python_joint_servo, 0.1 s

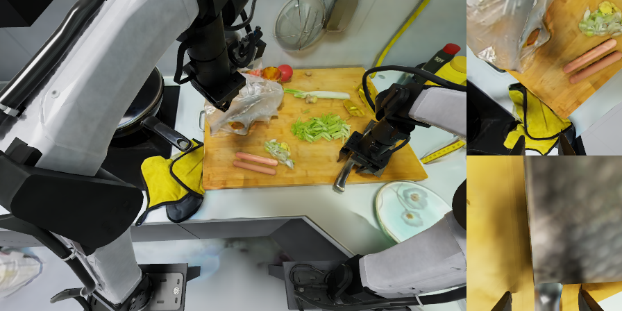R joints -20 106 71 -58 0 22, 302 -335 43, -2 2 -100, -66 -75 0, 52. L joints -29 116 133 -95 0 20, 354 35 245, 19 -8 -98, -74 -66 -9, 25. Camera 58 10 546, 48 -1 -87, -2 -100 0
right.servo_j([-0.346, 1.845, 1.243, -1.007, -0.002, 0.380])
right.gripper.move(0.052)
left.servo_j([-0.513, 2.032, 2.317, -1.655, -0.007, 0.346])
left.gripper.move(0.025)

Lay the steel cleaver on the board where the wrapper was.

right.servo_j([-0.346, 1.845, 1.243, -1.007, -0.002, 0.379])
right.gripper.move(0.048)
